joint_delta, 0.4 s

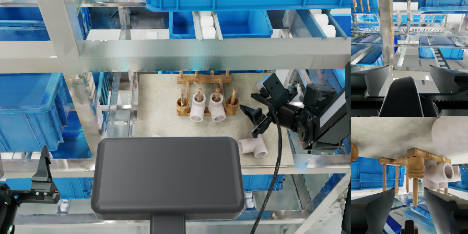R joints -9 140 61 43 -47 -30, 492 -207 39, 65 65 -39, -71 71 -1, 44. L joints -1 1 0 -3 2 -1, 243 246 257, 100 -7 -7, 7 100 -2, 84. Camera -47 -7 799, 55 -1 -83, -2 -100 0

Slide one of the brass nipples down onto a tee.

R497507519443466453501
